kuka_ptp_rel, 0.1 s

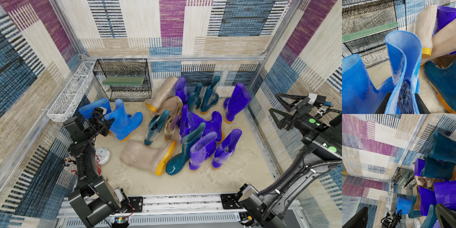R joints -54 59 91 -47 -80 56, 236 -333 490, 89 44 -6, 9 -32 -94, 91. L joints 33 70 55 -12 55 33, 359 371 270, 87 -41 -28, -46 -87 -15, 28. Camera -116 62 876, 63 -2 -77, -3 -100 0

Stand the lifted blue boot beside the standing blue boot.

R: PTP_REL {A1 0.07, A2 0.17, A3 0.15, A4 -0.34, A5 -0.17, A6 -0.35}
R: GRIP(92.3)
L: PTP_REL {A1 -0.13, A2 -0.39, A3 -1.82, A4 1.35, A5 -0.28, A6 -0.12}
L: GRIP(0.0)
